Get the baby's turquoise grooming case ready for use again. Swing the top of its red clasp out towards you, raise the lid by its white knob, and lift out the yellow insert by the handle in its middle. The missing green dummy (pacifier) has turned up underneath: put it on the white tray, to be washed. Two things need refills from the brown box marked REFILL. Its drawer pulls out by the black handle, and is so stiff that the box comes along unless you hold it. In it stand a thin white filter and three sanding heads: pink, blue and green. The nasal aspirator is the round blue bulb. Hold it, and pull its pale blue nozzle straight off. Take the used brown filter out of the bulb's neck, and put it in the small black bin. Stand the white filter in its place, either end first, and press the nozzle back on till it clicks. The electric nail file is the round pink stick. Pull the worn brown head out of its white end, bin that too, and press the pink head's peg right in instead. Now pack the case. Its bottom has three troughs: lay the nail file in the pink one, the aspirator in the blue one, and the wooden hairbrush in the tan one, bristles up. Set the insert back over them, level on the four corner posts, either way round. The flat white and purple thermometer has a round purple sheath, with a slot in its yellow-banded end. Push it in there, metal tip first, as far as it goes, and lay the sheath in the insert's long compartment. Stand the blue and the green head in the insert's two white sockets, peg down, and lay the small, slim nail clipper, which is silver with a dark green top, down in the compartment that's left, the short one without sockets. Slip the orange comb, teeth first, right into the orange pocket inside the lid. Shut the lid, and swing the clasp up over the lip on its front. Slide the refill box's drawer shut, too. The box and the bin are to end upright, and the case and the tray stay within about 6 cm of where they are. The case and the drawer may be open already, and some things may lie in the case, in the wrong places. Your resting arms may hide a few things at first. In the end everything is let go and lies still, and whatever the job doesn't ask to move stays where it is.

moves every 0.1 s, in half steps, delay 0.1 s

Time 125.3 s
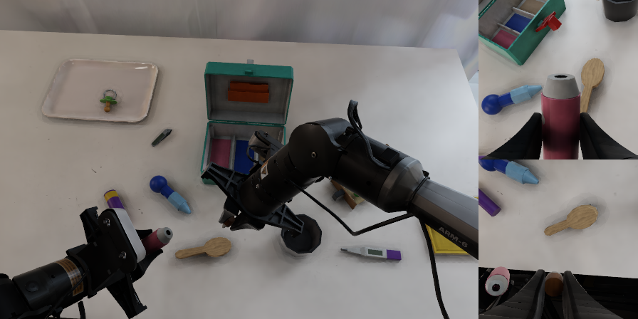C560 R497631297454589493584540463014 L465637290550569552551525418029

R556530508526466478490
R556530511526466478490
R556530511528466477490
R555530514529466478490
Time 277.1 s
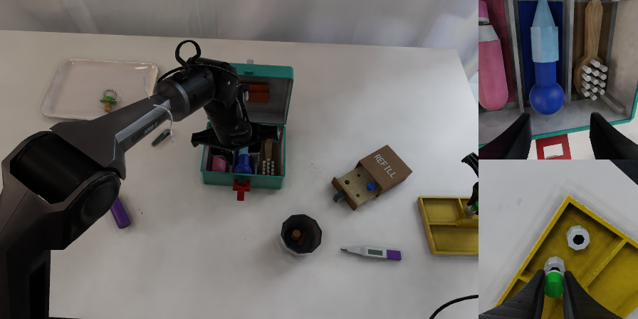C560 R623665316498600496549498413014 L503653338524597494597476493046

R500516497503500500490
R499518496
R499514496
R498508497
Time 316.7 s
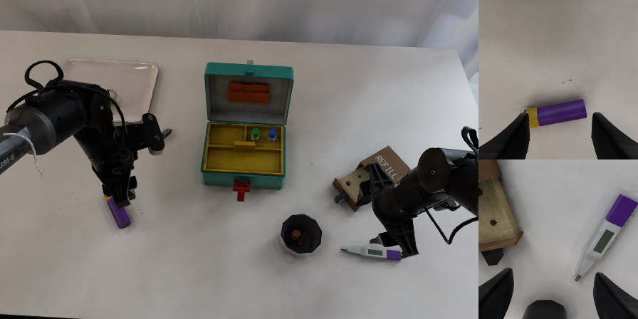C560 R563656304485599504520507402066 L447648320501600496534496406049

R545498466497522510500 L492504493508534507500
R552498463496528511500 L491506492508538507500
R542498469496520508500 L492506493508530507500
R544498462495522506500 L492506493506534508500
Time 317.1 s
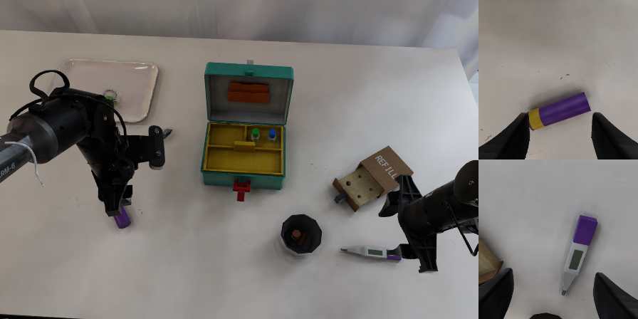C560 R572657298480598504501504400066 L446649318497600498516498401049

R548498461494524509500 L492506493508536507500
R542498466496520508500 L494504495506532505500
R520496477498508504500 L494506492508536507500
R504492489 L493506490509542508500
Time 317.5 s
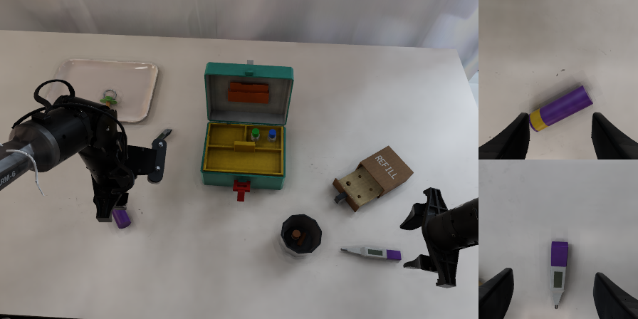C560 R579658293476597503486500401066 L445651317494600500499500400049

R499490496 L492508489507548510500
R499490496 L490510490507550510500
R499490496 L490510490509550508500
R499490496 L490510490509550508500
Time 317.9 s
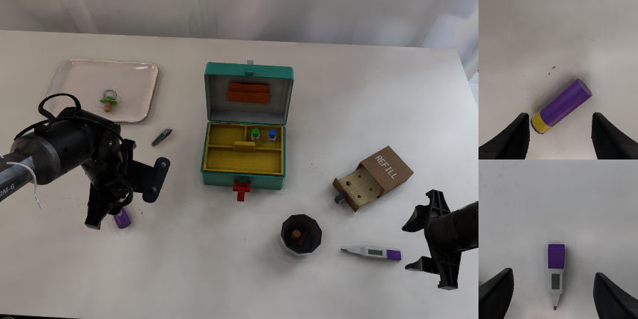C560 R580658293476597503485499401066 L444652315490599504474501403049

R498494497 L492508489509550508500
R500496497 L492508489507550510500
L492510489508552511500
L493510490510552510500
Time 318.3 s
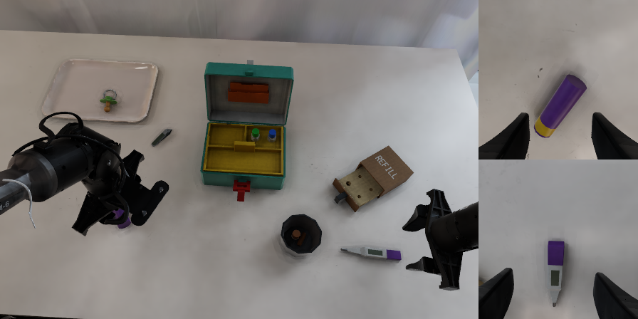C560 R579657292476597504487500401066 L443654313488599509449502414049

L494506495508536507500
L495504496506534505500
L495504494506536505500
L495504494506532505500
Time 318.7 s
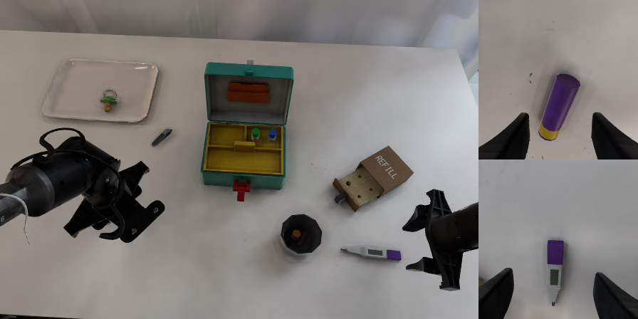C560 R579657292476597504487500401066 L442656311487598514432501426049

L494506492506536505500
L494508492508540507500
L495506494506534505500
L498502497505522504500
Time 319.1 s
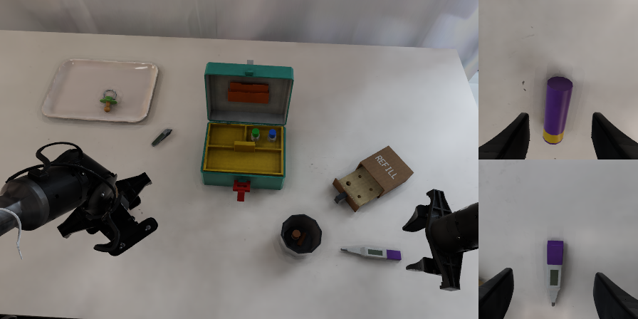C560 R579657292476597504487500401066 L441657309487598518420500440049

L500500500504510502500
L501498502503506500500
hold
hold
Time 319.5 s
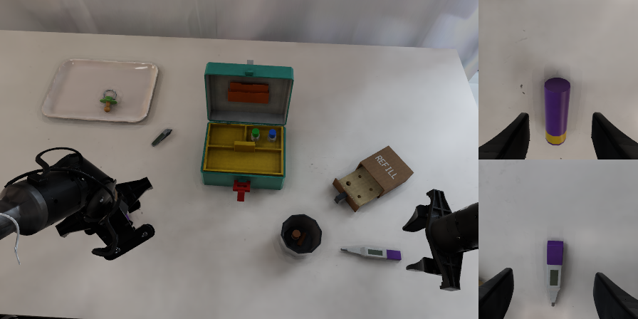C560 R579657292476597504487500401066 L441657309487597519417500445049

hold
hold
hold
hold
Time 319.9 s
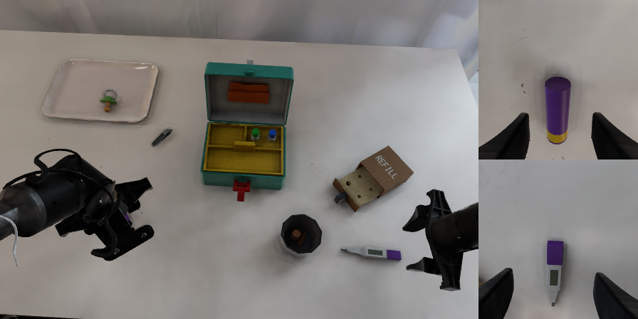C560 R579657292476597504487500401066 L441657309487597520416500446049

hold
R494522502500498500477 L499522506
R491538502501498502477 L497540510501502502500
R488546504501498502489 L495550514
R489544508 L494548512
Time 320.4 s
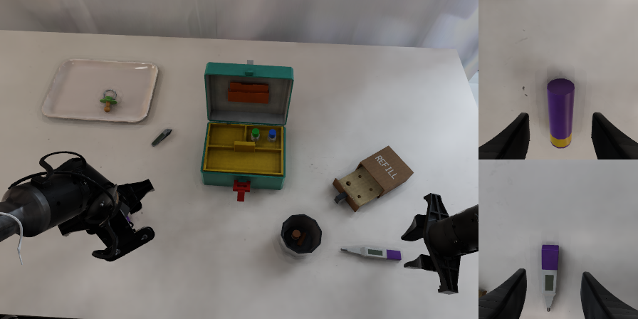C560 R579660291476597502488499401044 L441660310488597522414501448049

R490528507 L495532506
R492524506 L495528504
R491522504 L494528502
R491524504 L493528500
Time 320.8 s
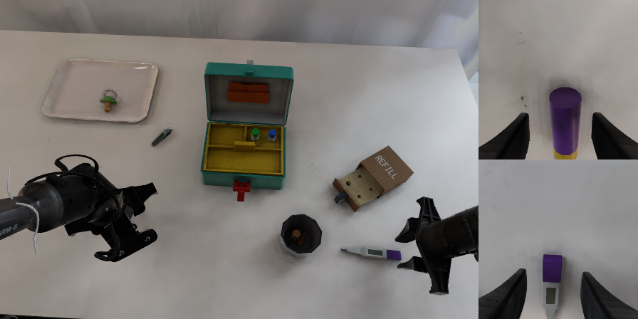C560 R578665292476597503489500401044 L441665312488597523414501450049

R494524505 L493526500
R494522505 L493524500
R494522505 L493524500
R492522503 L491526502
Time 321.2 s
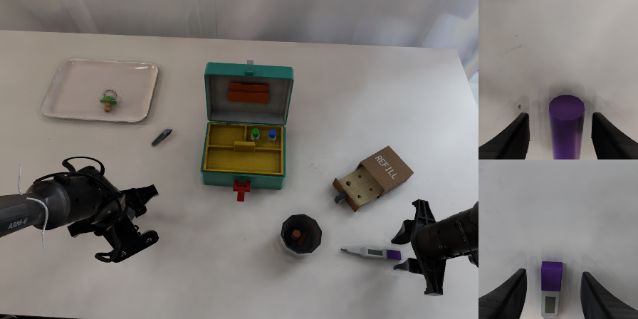C560 R578668292476597503489501401044 L441668312488597523414501450049

R492516503 L492520499
R495510504 L493514498
R495506504 L493510498
R497506502 L493508498
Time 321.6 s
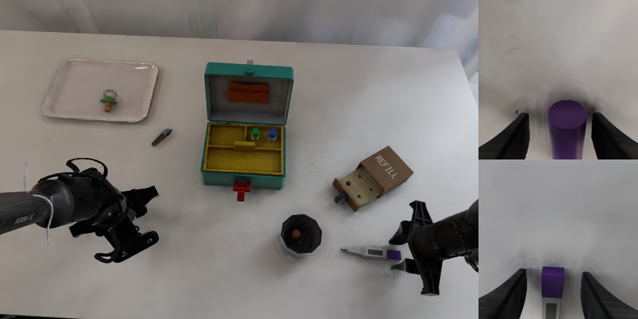C560 R577669292476597504489501401044 L441670313488597523414501450049

R497506502 L495508496
R497506502 L495508496
R496504501 L495506496
L496504498
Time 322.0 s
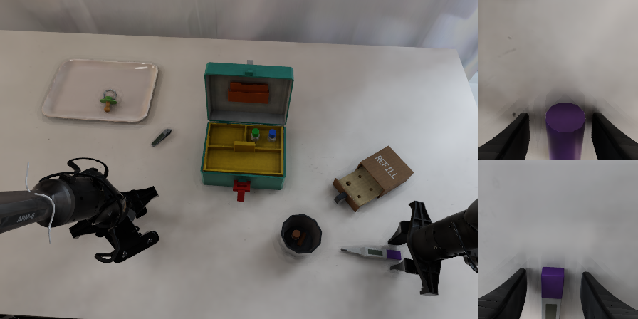C560 R577670292475597503488501401044 L440671313488597522414501448049

hold
hold
hold
R500500500500498500460 L497502500500500500460
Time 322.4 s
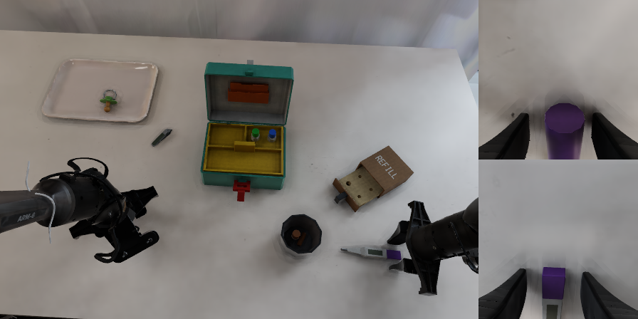C560 R577670293475597504488501401044 L440671313488597522415501448049

R500500500500500500460 L499502498500500500460
R500500500500500500473 L499502498500500500465
R500500500500500500484 L500502497500500500475
R500500500500500500484 L500502497500500500475
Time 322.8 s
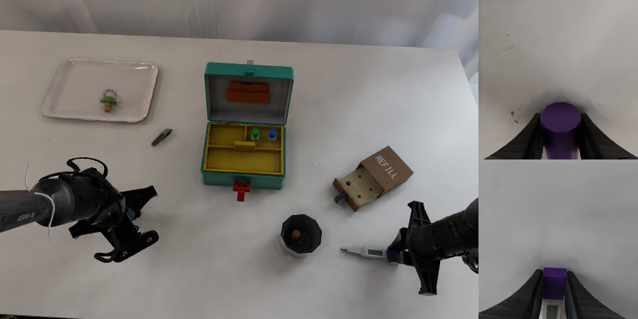C560 R577670292475597504488501401017 L440671313488597522415501448026

R500500500500500500484 L500502497497502500475
R504480499 L502482493
R507460500 L503462490
R512432499 L506434488
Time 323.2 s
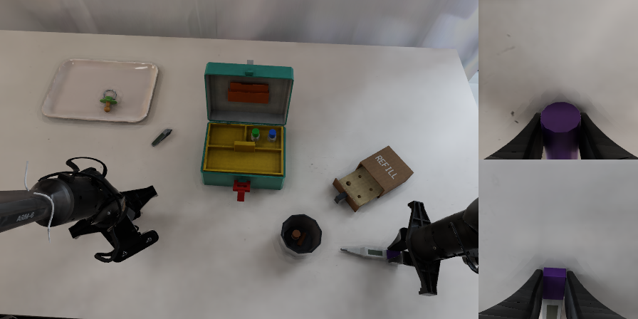C560 R577669292475597503489501401017 L440670312488597521415501448026

R518416501 L509414488
R516436501 L510434493
R512464499 L509462496
R507484500 L506482498
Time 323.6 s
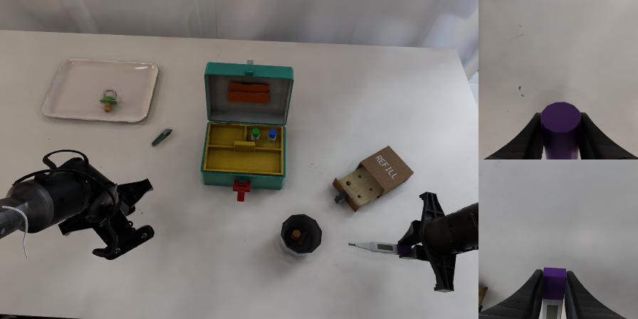C560 R578659292474597503489500401017 L440661311487597521415500447026

R507490502 L506488501
R508490504 L507488502
R508490504 L507488502
R506492505 L507490502
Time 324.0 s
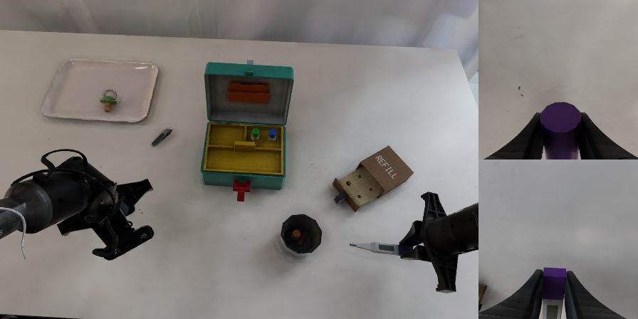C560 R578659292475597503489500401017 L440660311487597521415500447026

R504496502 L504492502
L501496502
hold
hold
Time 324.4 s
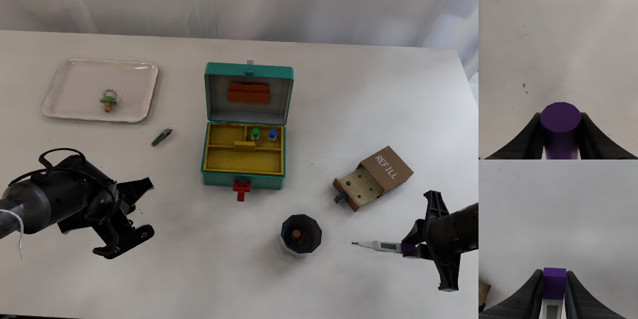C560 R579658292475597503489501401017 L441659311488597521415501448026

hold
R478490507507486502490 L503500498501484494490
R454480512515472506490 L508498497502468489490
R435474516519462508490 L509496496501456484490
R427472520521458512490 L512496496502452483490
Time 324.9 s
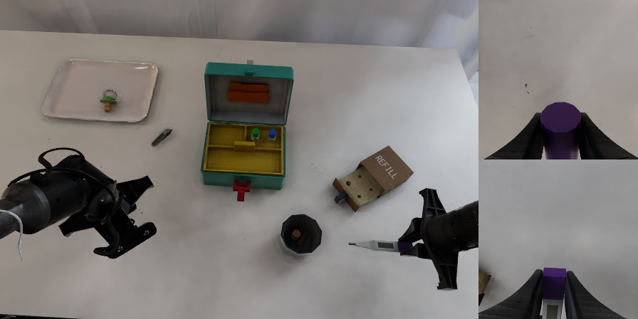C560 R576656293474596505497505400017 L442659311489597521419503441026

R424470519521458512490 L510496497500450483490
R424470519523458510490 L510496497500450483490
R423468520523458510490 L509496496500450483490
R424468519524458512490 L509496496500450483490
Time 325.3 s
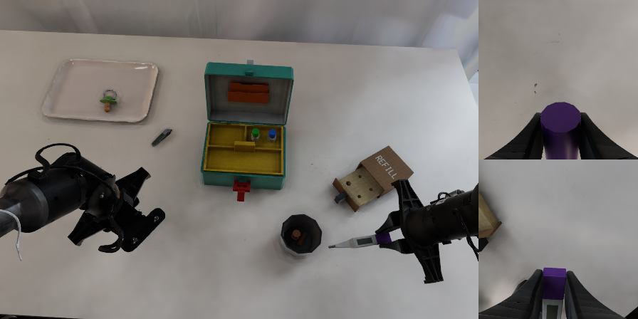C560 R564652296467594510519516403017 L444658310493598519437510423026

R426468521524458512490 L509496496498448484490
R426468521524458512490 L509496498497448482490
R424468519524458512490 L509496498497448482490
R424468519524458512490 L509496498495448484490
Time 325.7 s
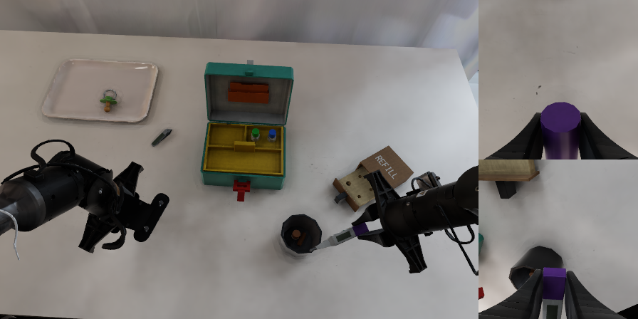C560 R553647299460591512540529413017 L446657309497599516461514409026

R424468519523458510490 L510496497495448484490
R426468521523458510490 L510496497496448485490
R426472521523458510490 L509498496495450484490
R424472519521458512490 L508496497495448484490
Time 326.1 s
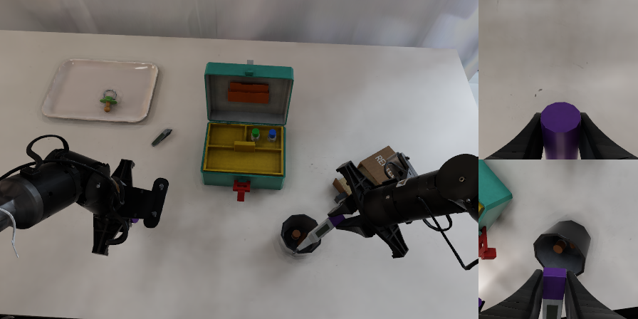C560 R541641302452587513557542429017 L448657308501599514487514402026

R423472518521458512490 L509496498494450485490
R423472518521458512490 L509496498494448485490
R425472516521458512490 L509496498494448485490
R424472515521458512490 L510496497494448485490
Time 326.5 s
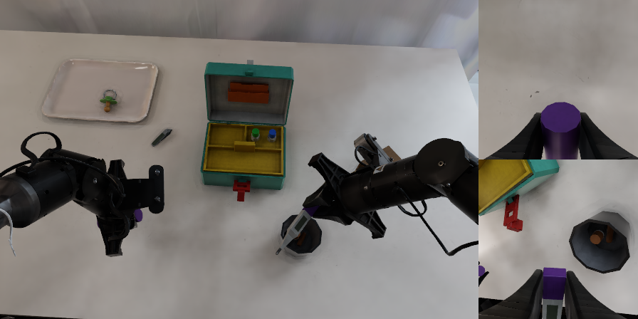C560 R530636306444582512568553450017 L450656308506599511514510402026

R424472515521458512490 L510496497491448484490
R424472515521458512490 L512496499491448484490
R427474512520458510490 L510496500491450484490
R433476510520462510490 L507496500492454486490
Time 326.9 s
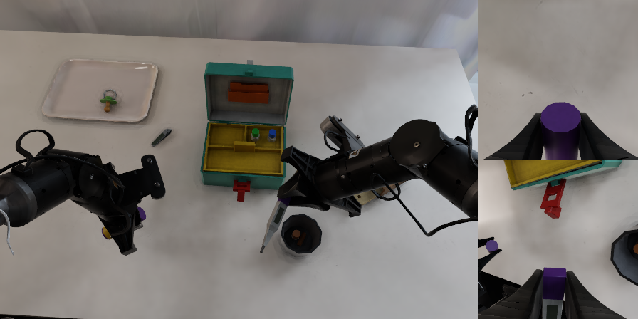C560 R518631309438578508574562474017 L452656307511599509540504409026

R446482508516470508490 L506496501493464490490
R465490504509482506490 L507496500493462490490
R480496500502492503490 L507496500492458489490
R489500498 L509496498489452486490
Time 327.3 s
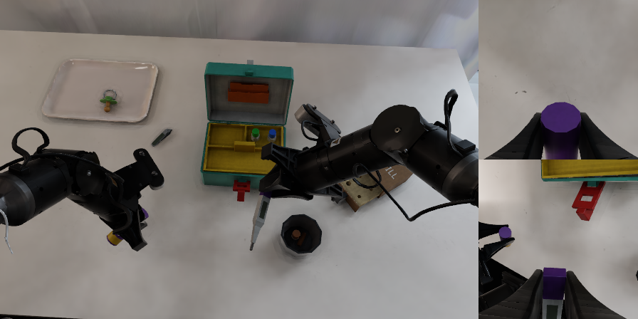C560 R511628310435576504575565490017 L453655306515599508558497419026

R489502498 L509496498486450485490
R490502500 L510496497486450485490
R490502500 L512496499486450485490
R493502500 L510496500486450485490
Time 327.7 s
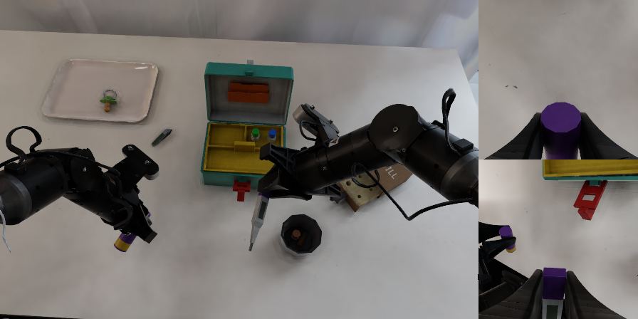C560 R511628310435576504575565490017 L455654306521598506576487436026

R494500499 L509496498485450486490
L510496497483450488490
L510496497483450488490
L510496497483450488490
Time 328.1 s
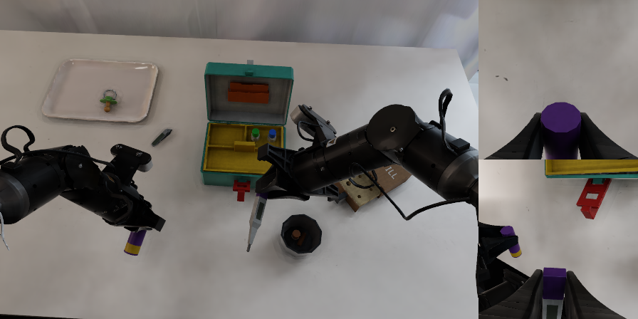C560 R510628310434575503575566490017 L457654305527596504588477459026

L509496498483450488490
L508496497482450486490
L509498496482450486490
L509498496480452487490
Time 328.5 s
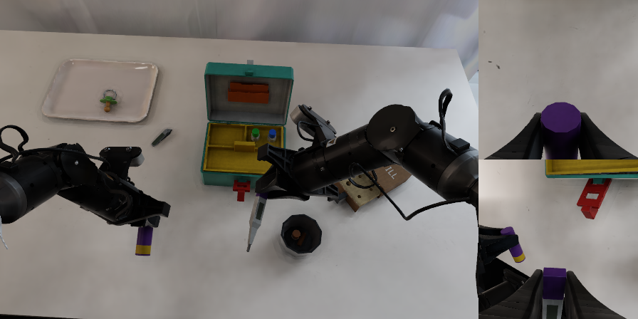C560 R510628310434575503575566490017 L459653305532595503594469485026

L510500493478452487490
L504502495484466492490
L501504494489480496490
L496506495494490499490
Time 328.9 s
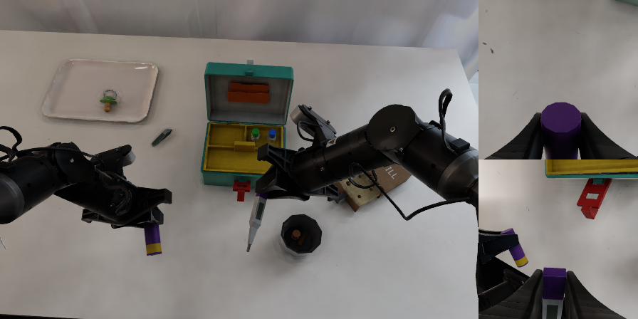C560 R510628310434575503575566490017 L461652305537593503592463508026

L496506495497494500490
L496506495497494500490
L495506496497494500490
L497504500
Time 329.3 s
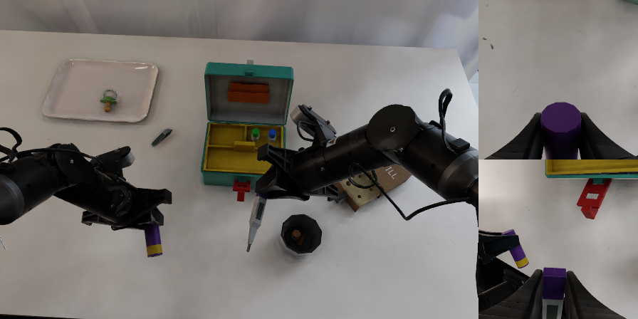C560 R510628310434575503575566490017 L461652304538593502592462510026

L498502501
L503500500492484496490
L506498498487472492490
L509496498482462489490
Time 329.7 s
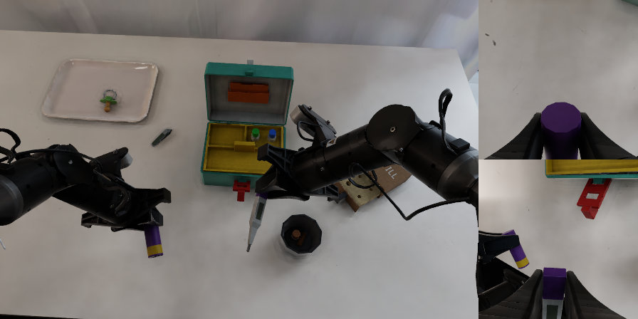C560 R510628310434575503575566490017 L460652304539592502591462516026

L511496494479458488490
L512496493478458487490
L514496492476458488490
L514496492475460486490
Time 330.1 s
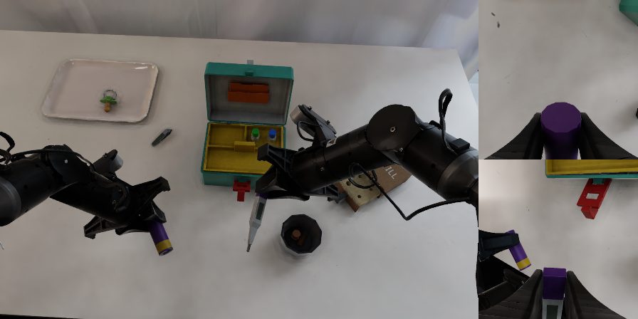C560 R510628310434575503575566490018 L462652304544590503582459541026

L514496492475460486490
L513496490475460486490
L513496490475460486490
L514496492473462488490
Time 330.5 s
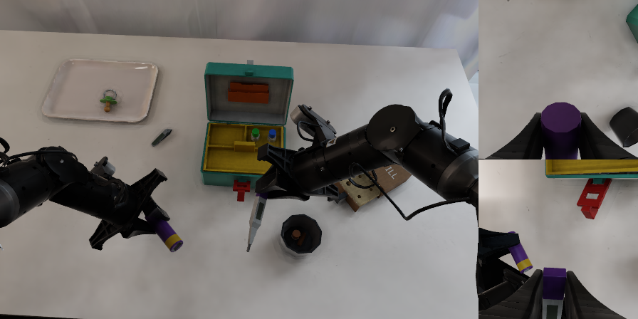C560 R510628310434575503575566490018 L464651303549587503566461564026

L514496492472462486490
L514496492472462486490
L513496490472462486490
L513498490470462487490
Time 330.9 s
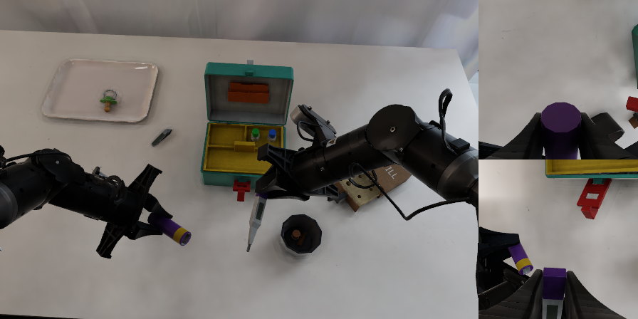C560 R510628310434575503575566490018 L466650303555584503547466582026

L514496492469462486490
L516496491469462486490
L514498489469462486490
L514498489469464486490
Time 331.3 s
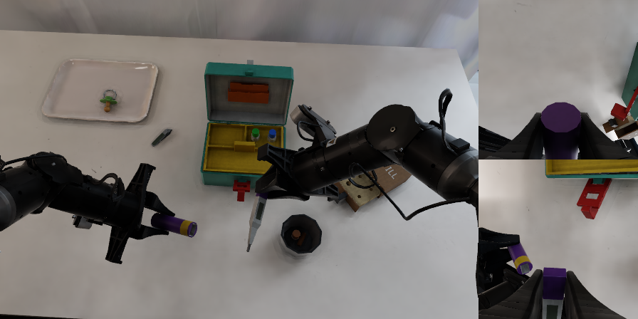C560 R510628310434575503575566490018 L468649302560580504525477594026

L513496490468464484490
L514496492466466485490
L516496491466466485490
L516498491466466485490
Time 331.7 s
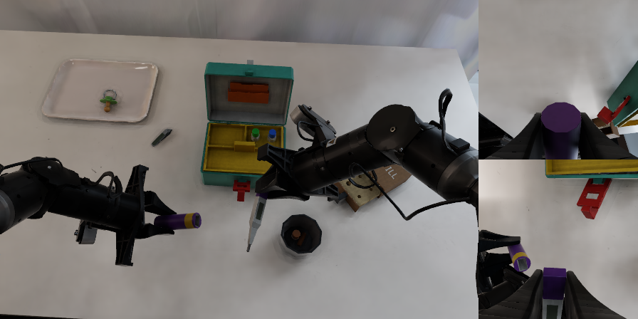C560 R510628310434575503575566490018 L470648301565576505503491600026

L514498489464464485490
L514498489464466485490
L514498489464466485490
L516498488464468485490
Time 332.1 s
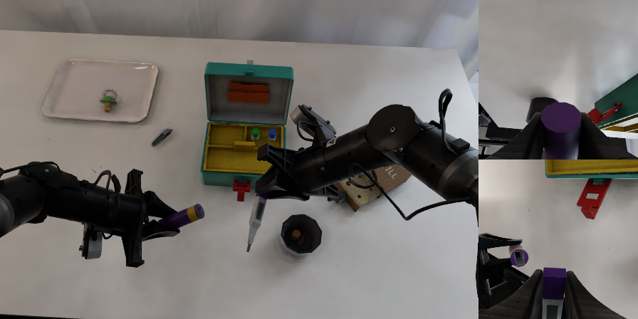C560 R510628310434575503575566490018 L472648301569572507482508598026

L514500489464466485490
L516498491462468483490
L516498491461468484490
L517498490461468484490
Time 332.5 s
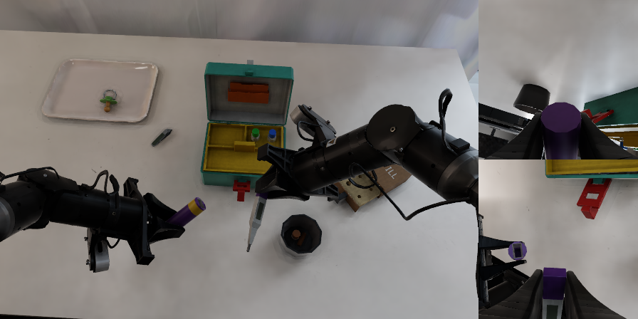C560 R510628310434575503575566490018 L474647300573568508464527589026

L516498488460468483490
L516498488460470483490
L516496488460470483490
L517496490460470483490
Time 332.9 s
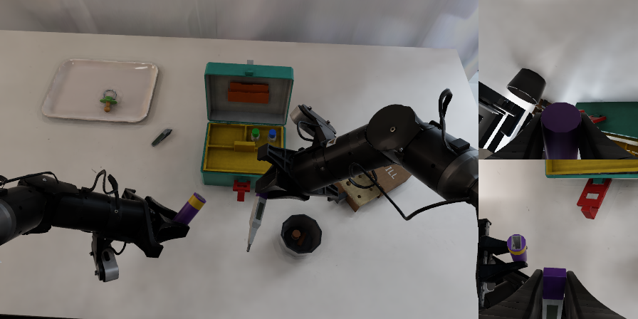C560 R510628310434575503575566490018 L476646300576564510452546574025

L517496490460470483490
L517496490460472483490
L517496490460472483490
L514498489470482487490
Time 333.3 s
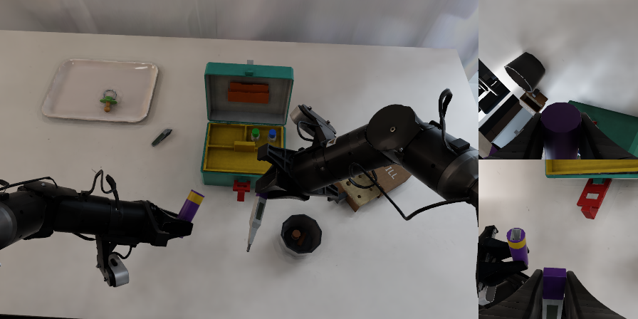C560 R510628310434575503575566490018 L477645299579560512444563554025

L510500490481492492490
L507502490491500494490
L507502490494502495490
L507500490494502495490
